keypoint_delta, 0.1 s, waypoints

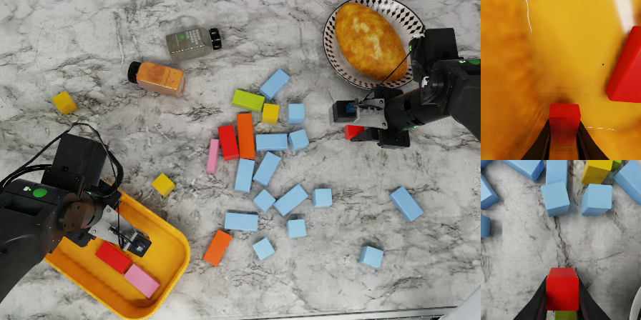R 214 714 242, -48 88 2, -4 -5 100, 28. L -248 717 96, -8 99 14, -55 7 -83, 28. Camera 749, 0 97 25, 100 0 0

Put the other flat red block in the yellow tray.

R501512500497499528499501472 L498509501512499510480505462
